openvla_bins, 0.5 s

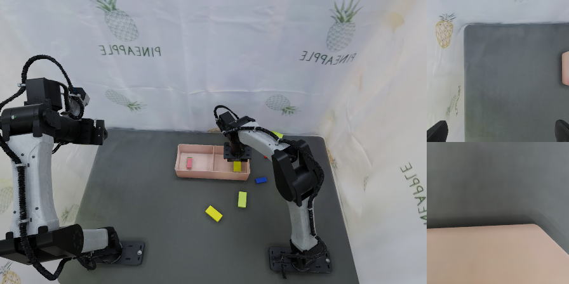R 95 70 1009, 7 45 89, 100 1 -8, 28. L -362 -24 735, 2 7 100, 100 4 -2, 93. Camera 926, 2 -52 -85

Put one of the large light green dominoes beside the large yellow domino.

129 111 100 129 127 123 117 128 128 128 128 128 128 255
